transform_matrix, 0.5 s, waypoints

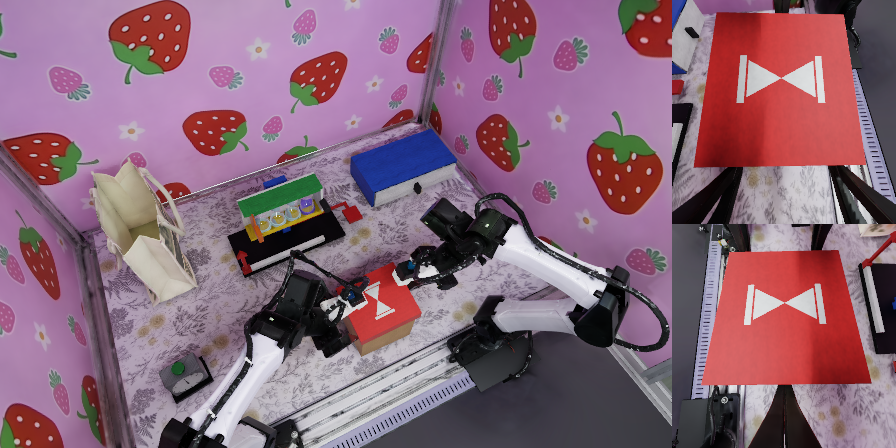R 139 -145 184, 6 58 -81, 100 -2 6, 0. L 142 26 163, 2 -68 -73, -100 3 -5, 89. Camera -185 196 1096, 50 -24 -83, -43 -90 -1
right matrix: -0.013 0.998 0.061 0.139 0.816 -0.025 0.577 -0.145 0.578 0.057 -0.814 0.184; gripper: 0.000
left matrix: -0.053 -0.998 0.018 0.142 -0.730 0.027 -0.683 0.026 0.682 -0.049 -0.730 0.163; gripper: 0.089

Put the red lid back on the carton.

right matrix: -0.048 0.994 0.093 0.143 0.797 -0.018 0.604 -0.139 0.603 0.104 -0.791 0.189
left matrix: -0.094 -0.994 0.064 0.147 -0.690 0.019 -0.723 0.019 0.717 -0.112 -0.688 0.174; gripper: 0.090
